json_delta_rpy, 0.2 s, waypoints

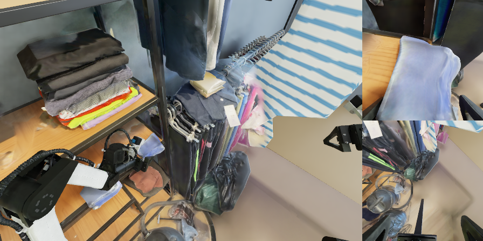R 269 -438 314, 46 3 -89, 3 -100 -2, 94. L 408 223 24, 71 -47 -53, -53 -85 3, 93. Camera -4 51 727, 66 -1 -75, -2 -100 0

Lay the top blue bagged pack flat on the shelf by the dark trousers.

{"right": {"position": {"x": -0.1, "y": 0.1, "z": 0.1}}, "left": {"position": {"x": -2.4, "y": 1.6, "z": -2.5}, "rotation": {"roll": 0.2, "pitch": 0.3, "yaw": 0.2}, "grip": 1.00}}
